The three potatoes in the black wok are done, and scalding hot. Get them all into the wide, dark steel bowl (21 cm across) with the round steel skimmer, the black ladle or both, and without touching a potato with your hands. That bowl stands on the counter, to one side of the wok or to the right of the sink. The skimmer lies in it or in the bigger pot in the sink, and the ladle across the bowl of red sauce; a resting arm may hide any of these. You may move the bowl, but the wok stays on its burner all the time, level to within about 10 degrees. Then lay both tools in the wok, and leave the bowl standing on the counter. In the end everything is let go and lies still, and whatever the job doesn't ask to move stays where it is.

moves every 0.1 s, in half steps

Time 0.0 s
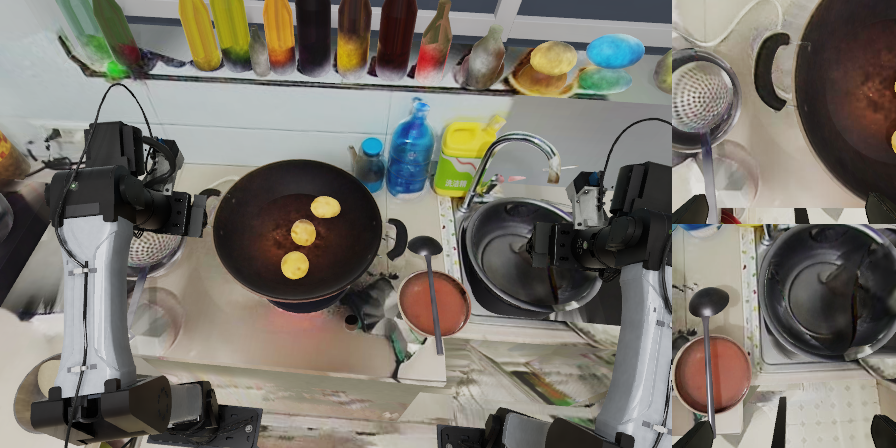C556 R594646336504586550600501492092 L432646350504587549600500490092

R480522495503500499460 L484516493498494499460
R459544490507498500460 L465534484496488500460
R445554483510498499474 L452542479497484501477
R461530484510502499492 L466522482502490501495
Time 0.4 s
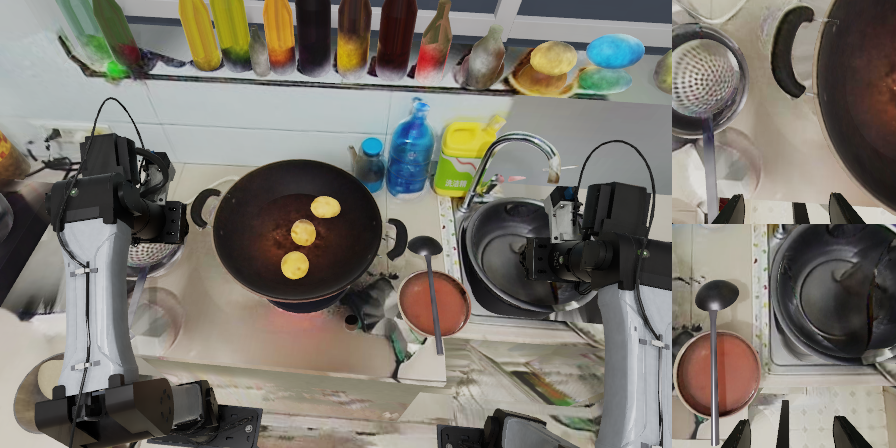C556 R588655335502585552600501495047 L427653347502590544600499498049

R464530483510504499500 L467518481503492502500
R461540488512506500500 L462524482503490502500
R447554483512504500500 L453534477500488500500
R466536487509506501500 L468524483503494499500
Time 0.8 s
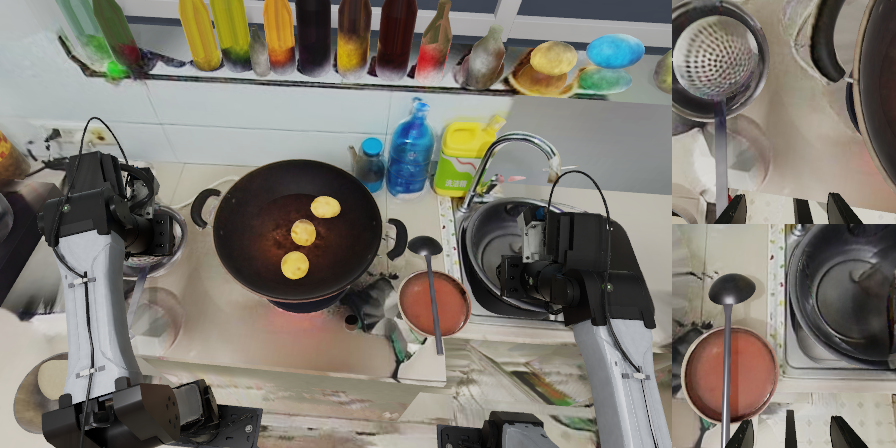C556 R579663333501582557600501498046 L420659344498591542600499507048

R469534486510508499500 L470524484503494499500
R464540490513508498500 L468526483503492499500
R454552484513506498500 L458534480502490501500
R474536489508510498500 L470522487502494501500
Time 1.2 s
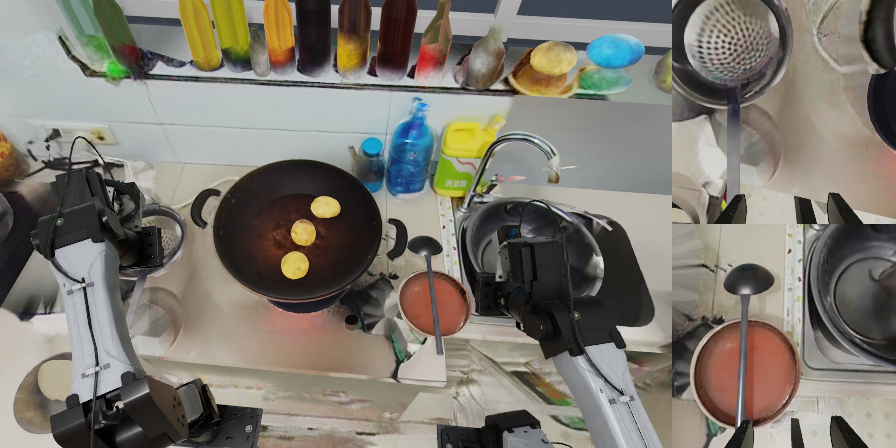C556 R571671330500580560600500500046 L413665341495591540599499515048

R476536490510510499500 L471524485502496501500
R468540495513510498500 L466528487503494502500
R458552489514508499500 L457540482502490501500
R476536493510510499500 L472526488
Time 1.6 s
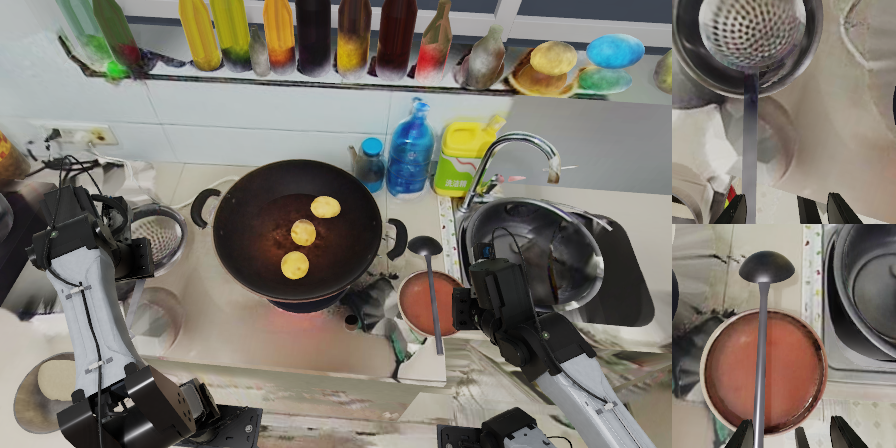C556 R563680328500577563600499502046 L407672338492592538598499522048

R480536495512512500500 L476528490503496499500
R471540501514510499500 L471534494502496501500
R466552498514508499500 L468542491500494500500
R479538499510510499500 L476534493500496500500
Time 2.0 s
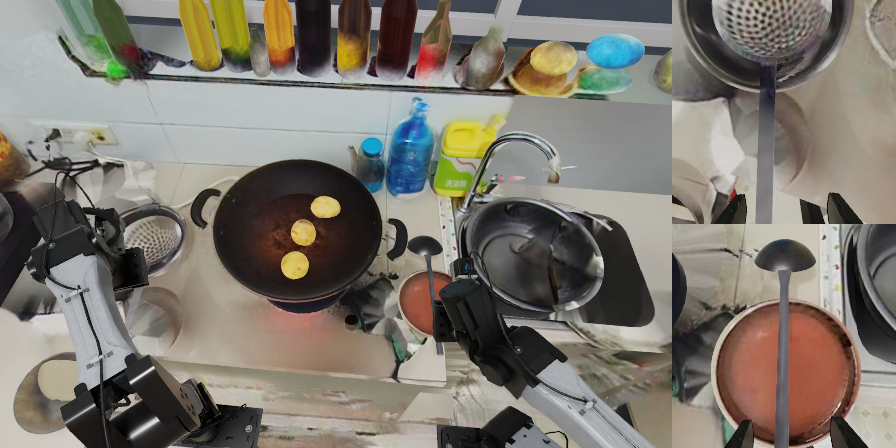C556 R556688327499574568600499503046 L402678336490592537596499527048

R494532510507512500500 L483534501
R499526521509510501500 L489532507
R502532520505508499500 L491534507
R503528514502506497500 L494530506501500498500
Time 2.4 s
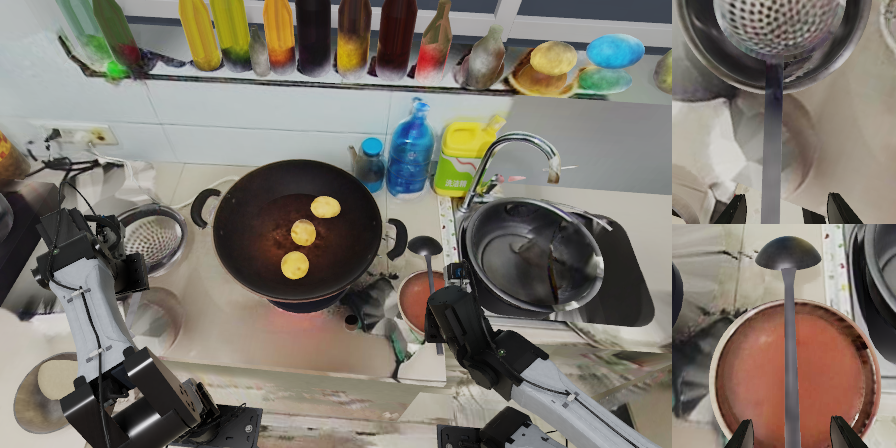C556 R555693330500571570600500500046 L400683337490592537596500528048

R503522514 L494524506
R503516514 L494520506
R505514512 L494516506
R506514510 L494516506
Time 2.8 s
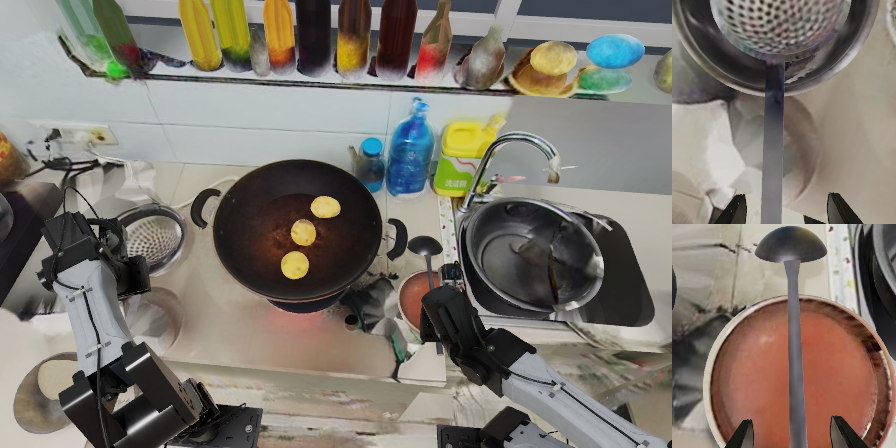C556 R554697331501572569600499500046 L400686338490592537596500528048

R506514510 L494516506
R505512512 L493516503
R507508509 L496512502
R509504505 L496506502
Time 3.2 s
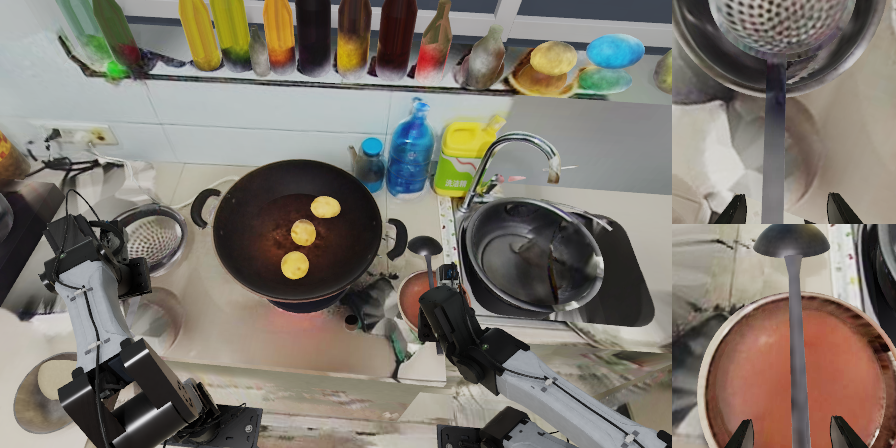C556 R553699332501572569600499499046 L399688338490593537596500528048

R509498505 L496504502
R508498507 L495502504
R506498506 L495502504
R506498506 L498502503
R506498506 L498502503
R507498504 L498500503
R507498504 L498500503
R507496504 L498500503
R506496506 L498500503
R506496506 L498500503
R507496504 L498500503
R507496504
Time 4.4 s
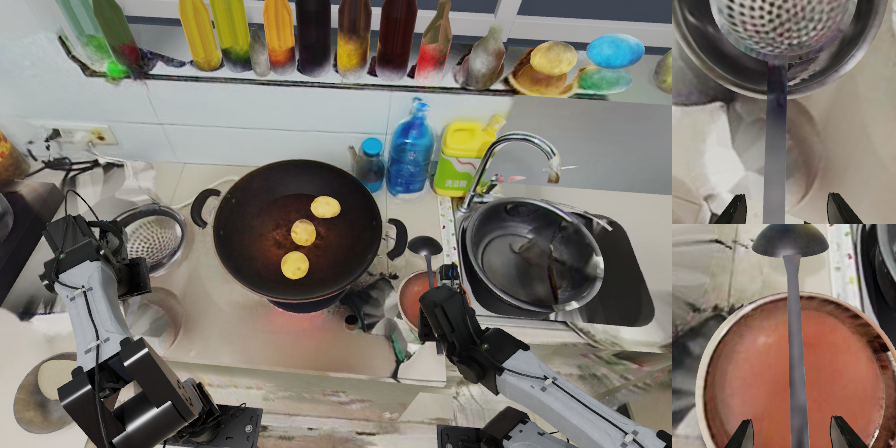C556 R554699332501572569600499499046 L399688338490592537596499529048

R506496506
R506496506
R507496504
R507496504
